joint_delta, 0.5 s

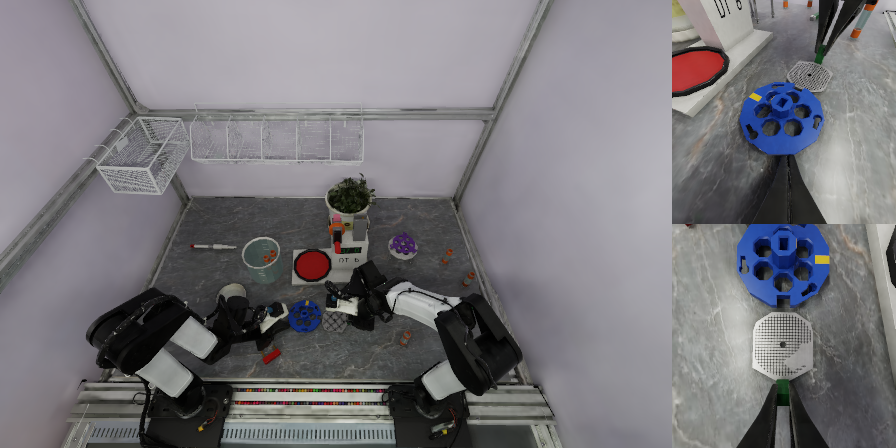R joints 31 86 40 -28 -21 -50, 212 -108 35, 6 46 -89, 99 -12 1, 14. L joints -30 93 7 48 29 22, 198 87 14, 33 -78 -54, -92 -39 1, 0. Camera -132 -64 886, 64 0 -77, 0 -100 0

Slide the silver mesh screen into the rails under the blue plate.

R535528524520504538486
